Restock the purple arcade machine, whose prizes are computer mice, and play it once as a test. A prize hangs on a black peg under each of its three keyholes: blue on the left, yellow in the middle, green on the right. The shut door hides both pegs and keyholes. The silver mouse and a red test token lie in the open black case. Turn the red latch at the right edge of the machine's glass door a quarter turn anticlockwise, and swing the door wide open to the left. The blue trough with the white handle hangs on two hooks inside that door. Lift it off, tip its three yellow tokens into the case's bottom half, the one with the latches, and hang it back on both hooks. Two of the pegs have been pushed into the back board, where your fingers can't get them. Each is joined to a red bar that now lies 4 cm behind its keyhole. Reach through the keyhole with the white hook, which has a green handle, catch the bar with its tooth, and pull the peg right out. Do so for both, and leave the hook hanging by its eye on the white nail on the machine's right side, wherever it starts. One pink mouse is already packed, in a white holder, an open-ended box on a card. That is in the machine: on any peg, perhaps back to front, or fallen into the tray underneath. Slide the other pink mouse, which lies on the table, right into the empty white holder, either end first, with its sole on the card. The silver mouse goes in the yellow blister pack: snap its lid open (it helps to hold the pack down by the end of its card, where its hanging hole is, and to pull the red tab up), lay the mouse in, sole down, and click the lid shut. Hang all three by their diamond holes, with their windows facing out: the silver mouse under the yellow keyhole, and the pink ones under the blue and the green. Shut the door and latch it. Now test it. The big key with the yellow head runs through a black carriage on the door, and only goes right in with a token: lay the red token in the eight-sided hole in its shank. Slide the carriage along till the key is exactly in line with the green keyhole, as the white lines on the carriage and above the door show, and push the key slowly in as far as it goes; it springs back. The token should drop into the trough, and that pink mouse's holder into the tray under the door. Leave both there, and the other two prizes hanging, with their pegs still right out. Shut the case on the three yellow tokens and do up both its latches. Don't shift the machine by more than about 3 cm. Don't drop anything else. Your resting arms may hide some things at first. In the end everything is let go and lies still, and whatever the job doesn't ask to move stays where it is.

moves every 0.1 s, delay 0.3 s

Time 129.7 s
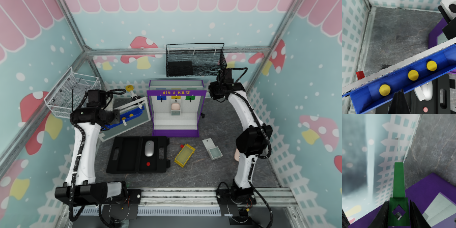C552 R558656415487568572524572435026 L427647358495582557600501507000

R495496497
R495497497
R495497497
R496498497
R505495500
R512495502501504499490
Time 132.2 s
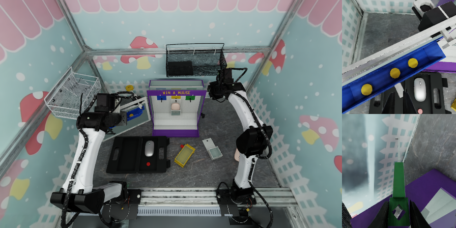C552 R556655414482568571522573435026 L436646357498576565600500503017

R483504501501496512490 L533494515522491497518
R483508501500497510490 L529495518522489497509
R485508501500497508490 L527499523521488497517
R487506501500497506490 L525499526521488498516
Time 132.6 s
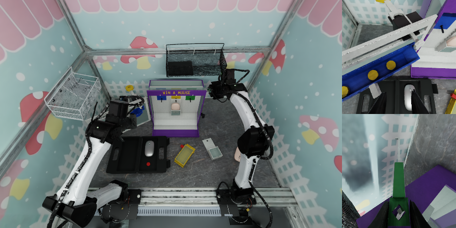C552 R556654414477566572514575436026 L451647357501565576600499499043

R489505500500497504490 L526501529520488498509
R489504500500496503490 L518500524516490498500
R489504500500496503490 L519502522515492498516
R489504500500496503490 L521504521516494498516
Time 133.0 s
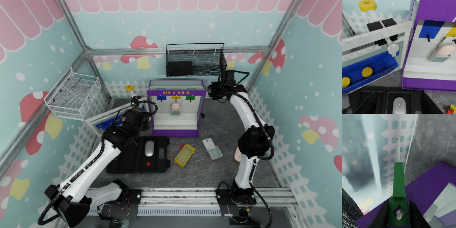C552 R555655415474565572510576435026 L463651362498553585600499503058

R489504500500496503490 L527511522516496499509
R490503499500496503490 L521509517512497499500
R494503499500498501514 L521506519514498499513
R499503499499500500505 L523502521516499498512
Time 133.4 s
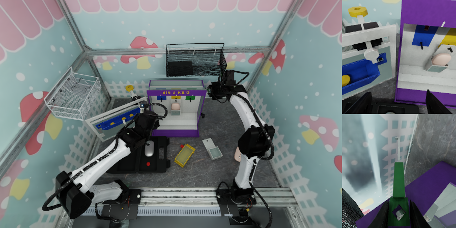C552 R554655415472564572509576436026 L471656367496543590600498505074

R502502499 L527507523517500499507
R504502500499502498504 L531511524518501500500
R505500501500502498507 L532508525520501499500
R505500501 L528503524521501498500
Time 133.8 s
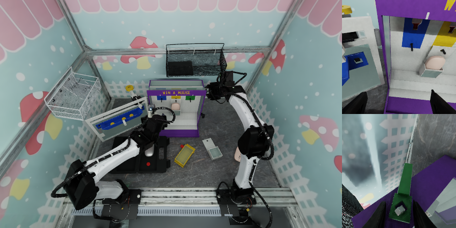C552 R551656414468563570510576436031 L480662372497534594600498504086

R505501501500502498508 L528502523522500497500
R504501501500501498508 L528501522523499497500
R503501500 L526501519521498497500
R502501500499500499509 L524506515519498497500
